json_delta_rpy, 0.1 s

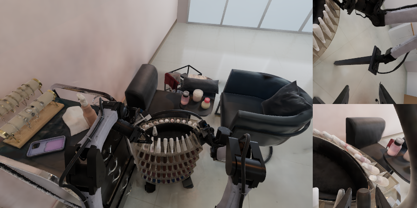R 464 -246 349, 84 45 -29, 51 -84 18, 32. L 312 30 499, -26 -82 -51, -60 -27 75, 42. Camera -58 2 1111, 70 -2 -71, -5 -100 -2

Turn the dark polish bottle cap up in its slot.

{"right": {"position": {"x": 0.3, "y": 0.0, "z": -4.1}, "rotation": {"roll": 0.4, "pitch": 0.4, "yaw": 0.0}}}
